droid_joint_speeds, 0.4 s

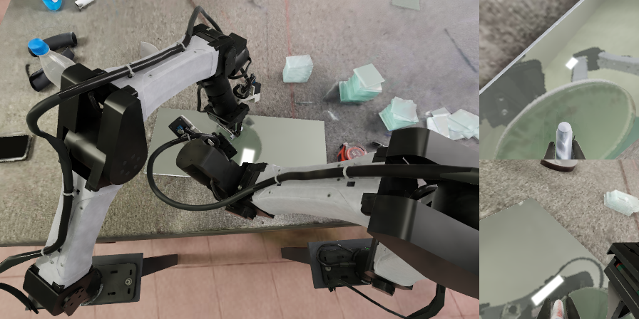R joints 61 110 51 20 33 1, 302 55 70, 80 31 -52, 52 -79 32, 10. L joints -36 146 125 -75 23 10, 343 -28 26, -28 -26 -92, -65 -66 38, 12. Camera 57 -6 571, 35 -5 -93, -6 -100 3

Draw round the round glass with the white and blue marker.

[-0.04, 0.06, 0.02, 0.07, 0.04, -0.05, 1.00, 0.00, -0.01, -0.02, 0.02, 0.00, 0.00, 1.00]
